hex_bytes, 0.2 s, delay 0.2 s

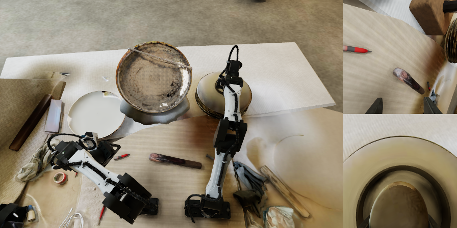R 303 817 686, 20 76 62, 95 0 -31, 55. L -230 799 302, 44 72 53, 60 -68 42, 45. Camera 986, 1 85 52, 100 -1 0

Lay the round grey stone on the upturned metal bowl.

7F980C8088047FF80325280080080080080080084B
